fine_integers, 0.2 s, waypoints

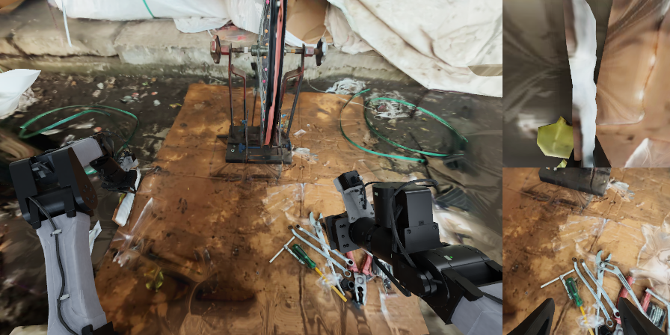R 265 -189 247, 63 17 -76, 27 -96 0, 65. L 474 453 23, 4 -6 -100, 3 -100 6, 8. Camera 52 5 711, 61 0 -79, 1 -100 0
26534,-18896,24704,-28340,-3911,-10590,6488,47368,45257,2321,30793,425,668,777

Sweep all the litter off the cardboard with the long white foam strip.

26547,-18894,24731,-28345,-3911,-10577,6527,45653,48201,1880,31249,23,-265,230
